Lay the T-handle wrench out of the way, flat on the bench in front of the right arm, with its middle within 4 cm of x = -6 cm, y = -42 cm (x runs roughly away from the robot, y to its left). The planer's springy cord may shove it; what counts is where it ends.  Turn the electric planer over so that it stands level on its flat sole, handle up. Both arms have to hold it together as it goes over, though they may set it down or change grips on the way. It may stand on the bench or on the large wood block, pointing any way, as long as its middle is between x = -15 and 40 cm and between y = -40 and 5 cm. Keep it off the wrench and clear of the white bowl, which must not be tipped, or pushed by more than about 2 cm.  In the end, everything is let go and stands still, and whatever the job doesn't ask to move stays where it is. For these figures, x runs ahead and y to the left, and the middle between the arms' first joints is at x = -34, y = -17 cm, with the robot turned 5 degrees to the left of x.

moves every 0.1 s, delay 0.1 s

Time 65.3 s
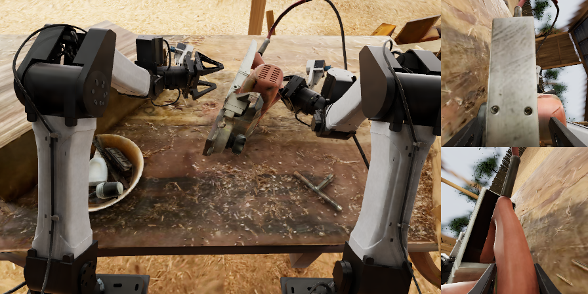C551 R543616405437513576548584526043 L502606398593519532526406480066

R506505504499503500490 L480470444524511527460
R505505503 L481484446522510529463
R505505503499502500490 L483502446518509532482
R505505503 L491516447515507534500
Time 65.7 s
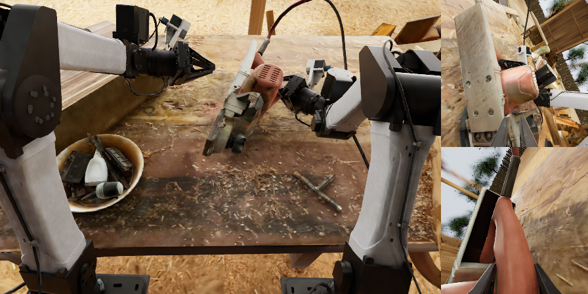C551 R543616405437513576548584526043 L498589381590530530542424451012

R505505503 L497520449514506535500
R505505503 L504520452514506536500
R506505503 L507518457515505536500
R505505503 L507519462516503536500
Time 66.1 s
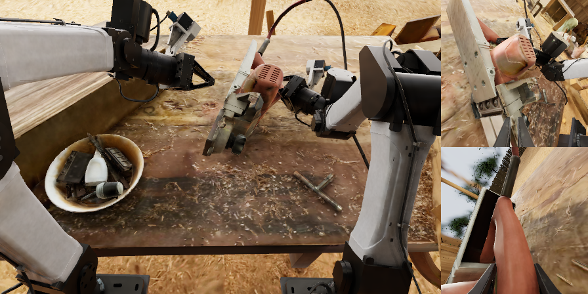C551 R543616405437513576548584526043 L499589365581550532557451434010

R505505503 L506521465516501537500
R505505503 L506521468516500537500
R505505503 L504519472517499537500
R505505503 L502519475518498538500
